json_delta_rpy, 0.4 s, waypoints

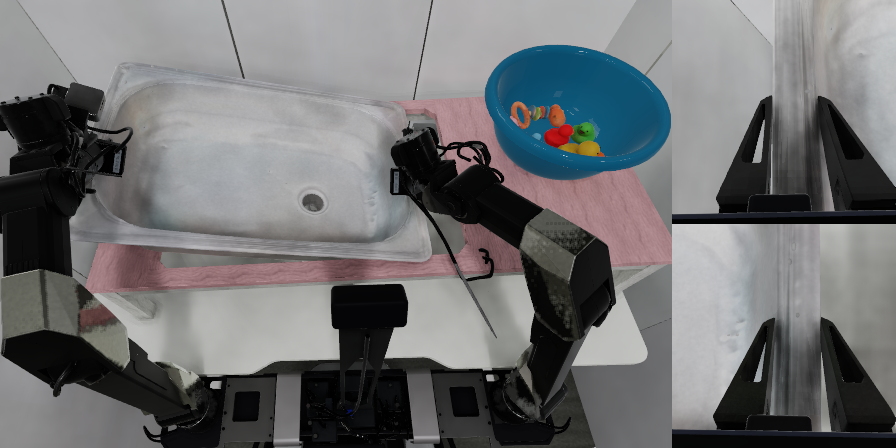R 392 -127 191, 75 5 -66, 2 -100 -4, 31. L 377 428 330, 82 27 -50, 2 -90 -44, 32. Camera -85 18 804, 51 1 -86, -2 -100 -3

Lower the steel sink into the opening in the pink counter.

{"right": {"position": {"x": -0.4, "y": -15.2, "z": 37.1}, "rotation": {"roll": -2.7, "pitch": 0.4, "yaw": 0.4}, "grip": 0.00}, "left": {"position": {"x": -0.2, "y": -11.3, "z": 14.7}, "rotation": {"roll": -2.7, "pitch": 0.6, "yaw": -0.1}, "grip": 0.00}}
